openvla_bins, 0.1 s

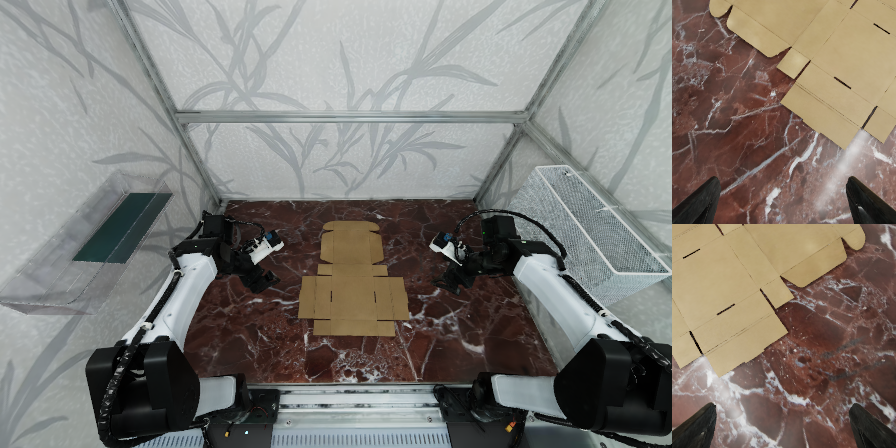R 305 134 722, -46 29 84, 57 -63 53, 90. L -193 129 716, 45 27 85, 59 62 -51, 90. Camera 798, 0 -64 -77

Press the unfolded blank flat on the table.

129 128 128 128 128 128 255 128 128 128 128 128 128 255
